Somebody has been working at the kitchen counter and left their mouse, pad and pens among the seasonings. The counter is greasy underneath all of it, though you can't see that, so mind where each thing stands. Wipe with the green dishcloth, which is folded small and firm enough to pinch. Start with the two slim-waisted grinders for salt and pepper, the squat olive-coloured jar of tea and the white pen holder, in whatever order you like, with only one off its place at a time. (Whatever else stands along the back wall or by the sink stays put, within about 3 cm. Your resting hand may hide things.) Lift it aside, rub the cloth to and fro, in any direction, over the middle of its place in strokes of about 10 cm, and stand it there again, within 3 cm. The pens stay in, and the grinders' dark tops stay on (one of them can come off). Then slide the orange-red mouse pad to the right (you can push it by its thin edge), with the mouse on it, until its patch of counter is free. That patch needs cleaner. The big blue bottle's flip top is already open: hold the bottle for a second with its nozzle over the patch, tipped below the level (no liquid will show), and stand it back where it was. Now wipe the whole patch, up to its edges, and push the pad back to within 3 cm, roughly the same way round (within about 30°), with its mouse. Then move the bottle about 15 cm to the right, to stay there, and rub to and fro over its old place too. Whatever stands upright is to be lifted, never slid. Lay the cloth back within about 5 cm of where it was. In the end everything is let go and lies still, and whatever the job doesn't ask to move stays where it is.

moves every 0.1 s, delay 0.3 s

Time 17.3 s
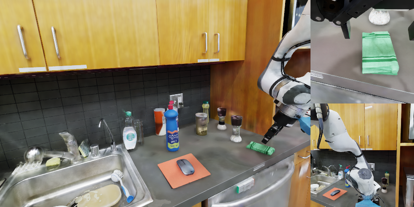C512 R631598420474590535419500441087e627449337

R499520514
R500511511
R500505509
R500503508
R500503506
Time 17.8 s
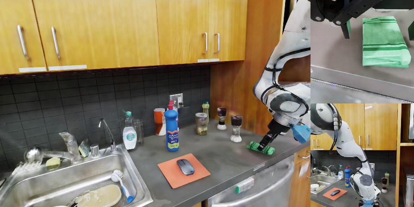C512 R629608423475591534419500441087e625454349

R500504503
R500504501
R500502500
hold
hold
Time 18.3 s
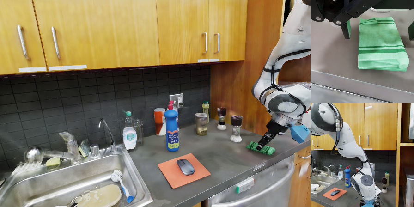C512 R629609425475591534419500441087e625455351

hold
hold
hold
hold
hold
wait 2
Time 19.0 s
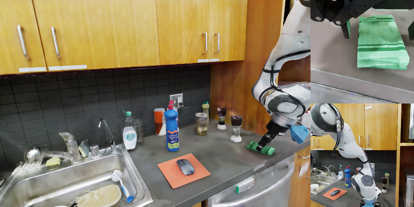C512 R629610425475591534419500441087e625456352

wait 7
R500499499500500500460
R500500498500500500460
R500500498499500500460
R500500498499500500460
R500500498499500500460
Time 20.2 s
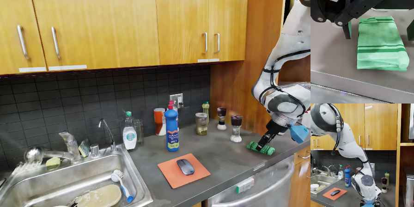C512 R629609426475591534419500441079e625456351

R500500498499500500460
R500500498499500500460
R500500499500500500460
hold
hold
